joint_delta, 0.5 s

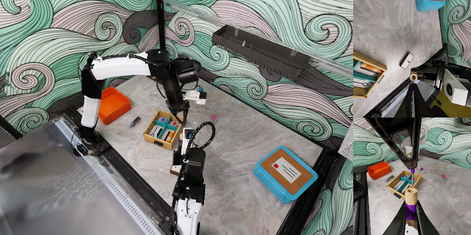R joints 34 44 15 11 -20 2, 214 -94 180, 56 78 -28, 78 -61 -12, 20. L joints -45 114 120 -78 26 -24, 248 -62 246, -11 -50 -86, -41 -76 50, 5. Camera -96 -360 821, 46 44 -77, 69 -72 0

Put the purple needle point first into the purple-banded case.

R500500499500500500489 L494487484517490485495
